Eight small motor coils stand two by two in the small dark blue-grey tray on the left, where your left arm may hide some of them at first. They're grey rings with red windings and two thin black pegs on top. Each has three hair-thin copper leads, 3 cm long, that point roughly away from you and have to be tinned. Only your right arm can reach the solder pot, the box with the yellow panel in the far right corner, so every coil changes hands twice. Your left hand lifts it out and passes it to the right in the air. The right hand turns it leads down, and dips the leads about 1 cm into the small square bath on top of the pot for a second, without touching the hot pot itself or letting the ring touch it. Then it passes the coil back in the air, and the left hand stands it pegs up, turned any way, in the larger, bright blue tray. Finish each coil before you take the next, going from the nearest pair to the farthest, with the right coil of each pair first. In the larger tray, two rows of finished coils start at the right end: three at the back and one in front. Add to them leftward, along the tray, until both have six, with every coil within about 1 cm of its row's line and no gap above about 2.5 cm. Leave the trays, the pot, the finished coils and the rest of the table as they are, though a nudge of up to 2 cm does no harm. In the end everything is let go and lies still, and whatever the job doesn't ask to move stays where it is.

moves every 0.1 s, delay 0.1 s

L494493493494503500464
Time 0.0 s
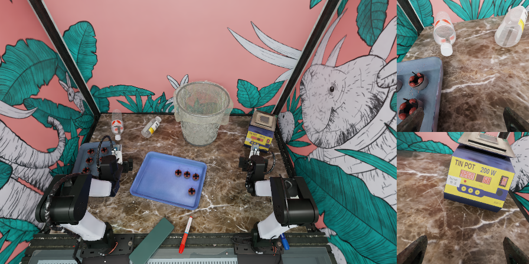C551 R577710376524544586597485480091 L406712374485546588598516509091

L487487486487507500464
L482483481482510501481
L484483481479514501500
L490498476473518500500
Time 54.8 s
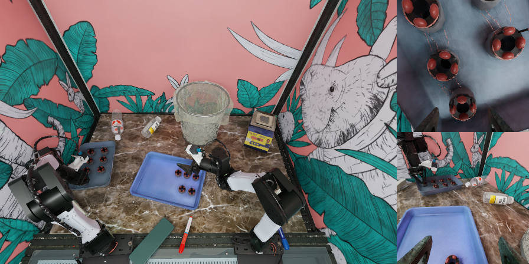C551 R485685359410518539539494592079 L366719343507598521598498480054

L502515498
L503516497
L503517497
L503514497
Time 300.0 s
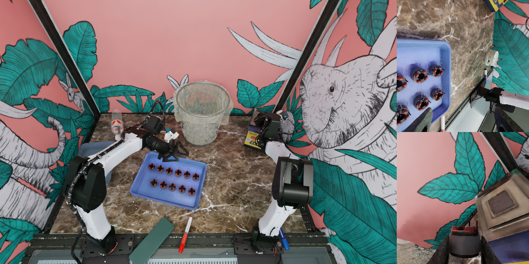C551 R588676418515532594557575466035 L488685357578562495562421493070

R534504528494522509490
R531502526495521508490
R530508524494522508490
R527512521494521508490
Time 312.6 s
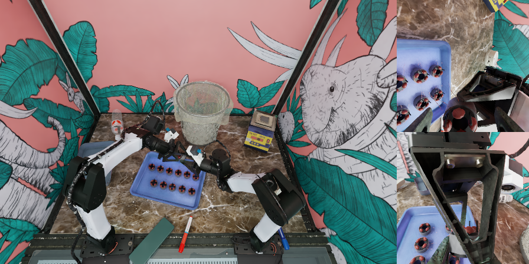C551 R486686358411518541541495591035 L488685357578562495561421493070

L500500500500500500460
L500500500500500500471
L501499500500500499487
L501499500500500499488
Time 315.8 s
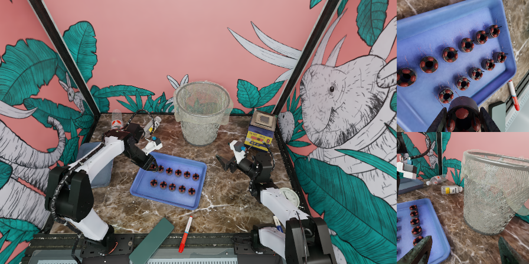C551 R531674362430514570570493571079 L454698348548588497571460442035

R501508501497499499500 L458536494519519523490
R501507501 L465538499519518523490
R500507501 L471537502518517521490
R500505501 L477529506515514518490
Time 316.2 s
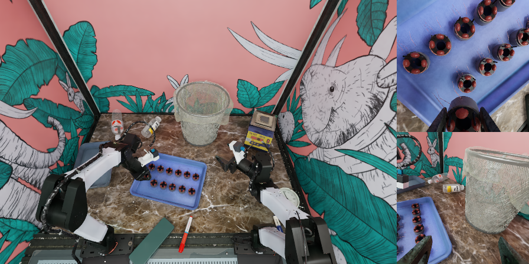C551 R530676362429515569569494572079 L445709344532594504564481426035

R501503501 L483524508511509513490
L489519508508506510490
L491519505505504508490
L492519502503503507490
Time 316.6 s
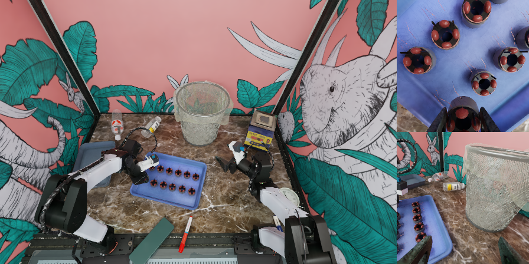C551 R530677362429516569569495572079 L442716345526596511559493420035

L492518500501502507490
L492516499500502507490
L493515498499502506490
L493516497499502506490
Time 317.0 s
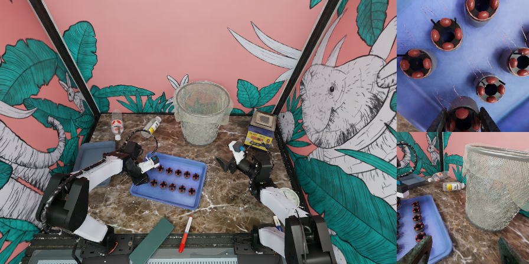C551 R530677362429517569569495572079 L442719346525596513559496419035

L492518496499501506490
L492518495498501506490
L492514496499501506490
L493510497499501506490
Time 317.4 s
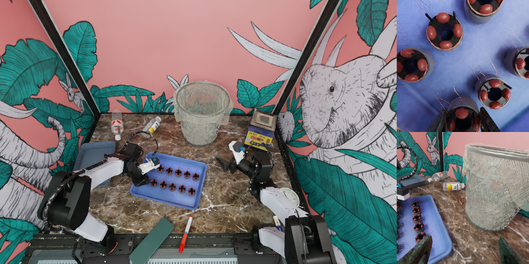C551 R530677362429517569569495572079 L442722346525596514559496419035

L493508497499501506490
L492508496498501506490
L492508495498501507490
L492508495498501507490
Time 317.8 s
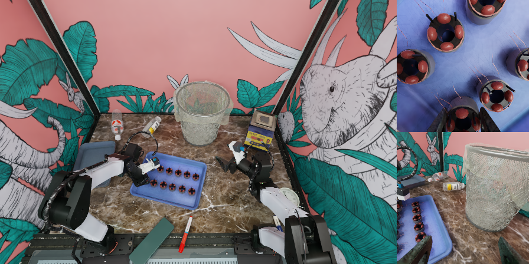C551 R530677362429517569569495572079 L442722346525596514559497419035

L493507495498501506490
L494506496498501504490
L496504496498501503490
L498502496
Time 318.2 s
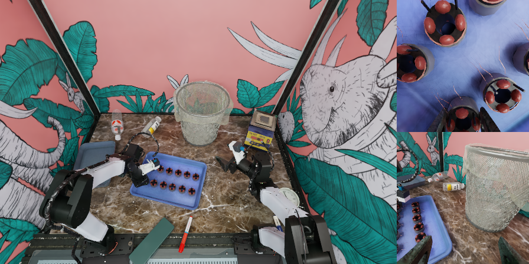C551 R530677362429516569569495572079 L440723346521597514558499419035

L499501497
hold
hold
hold
L500500499500500499514
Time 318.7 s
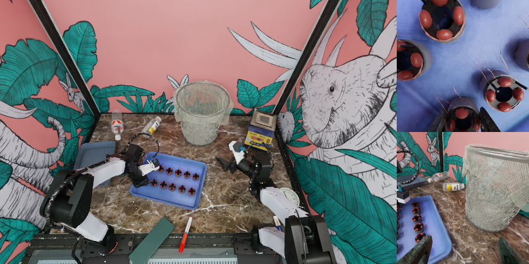C551 R530677362429516569569495572079 L440724346520597512558499418035

L500500499500500499512
L500500499500500499509
hold
hold
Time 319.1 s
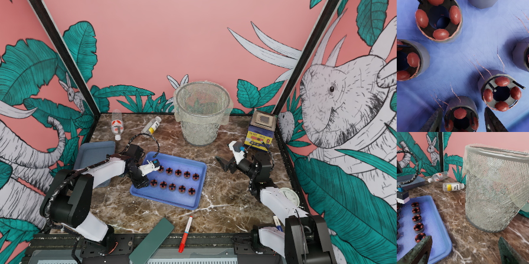C551 R530677362429516569569495572079 L440724345520597512557498418046

hold
L500480500
L501459500
L497443500501499500508
L493433502502499499508
L484439495
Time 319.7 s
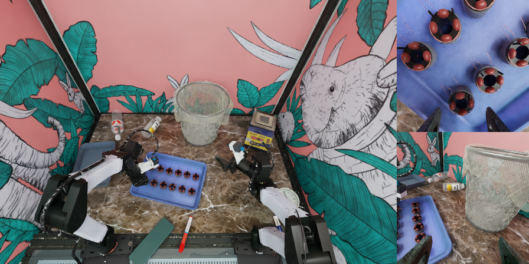C551 R530677362429516569569495572079 L440717345520597512557498418050

L474447486
L469452481496501500500
L468453480497502500500
L480465485498503499500
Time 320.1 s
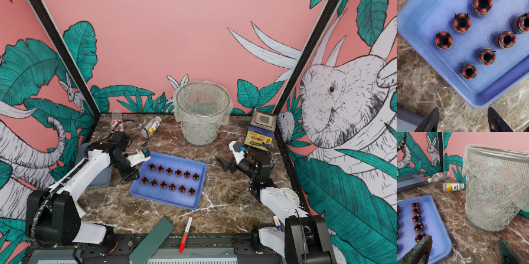C551 R530677362429516569569495572079 L431699344519597514559500419054

L492479489499503499500
L500489492499503498500
L502492497
L503492500
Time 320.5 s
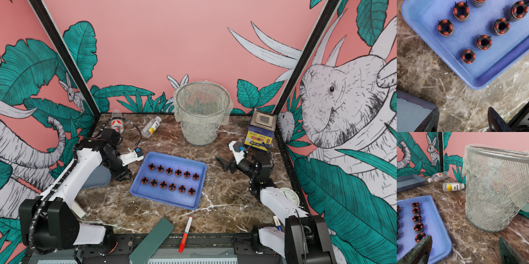C551 R530677362429516569569495572079 L427694340518598511558498419054

L503491501
L502491502
L502492503
L501495503
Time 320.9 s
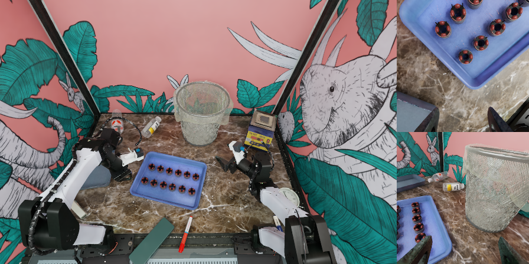C551 R530677362429516569569495572079 L428692340520597511557498418054

L500499501
hold
hold
hold
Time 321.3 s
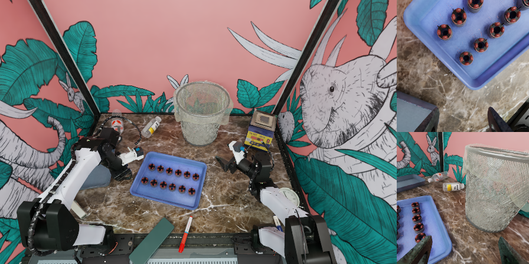C551 R530677362429516569569495572079 L428691340521597512557498418054

hold
hold
hold
hold
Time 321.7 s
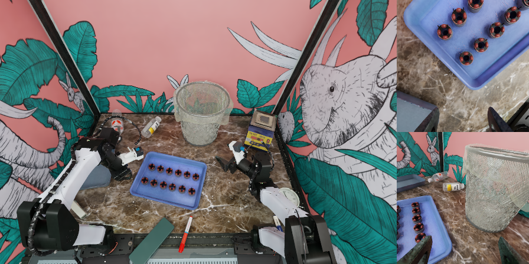C551 R530677362429516569569495572079 L428691340521597512557498418054

hold
hold
hold
hold
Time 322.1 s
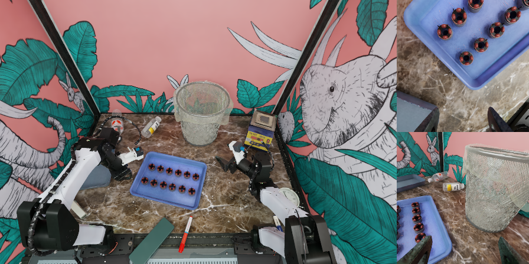C551 R530677362429516569569495572079 L428691340521597512557498418054

hold
hold
hold
hold
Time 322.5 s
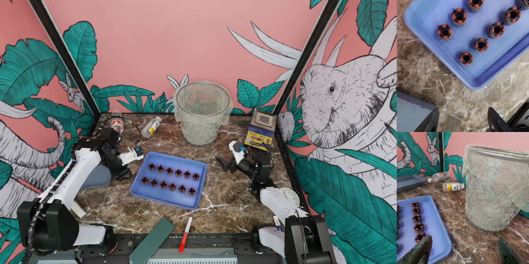C551 R530677362429516569569495572079 L428691340521597512557498418054

done
